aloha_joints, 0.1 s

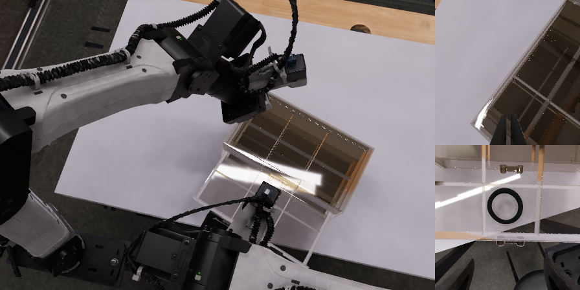R joints 84 75 44 -65 20 104, 73 -66 81, 33 -13 -94, -33 -94 2, 77. L joints -35 99 67 -26 22 32, 313 -63 119, 19 -59 -78, -96 -30 -1, 6. Camera 14 -40 709, 33 7 -94, 20 -98 0
[-0.610, 1.730, 1.173, -0.449, 0.383, 0.556, 0.06, 1.468, 1.314, 0.775, -1.131, 0.341, 1.816, 0.82]

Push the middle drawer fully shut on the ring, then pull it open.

[-0.605, 1.732, 1.158, -0.478, 0.364, 0.553, 0.07, 1.469, 1.334, 0.719, -1.053, 0.340, 1.856, 0.83]
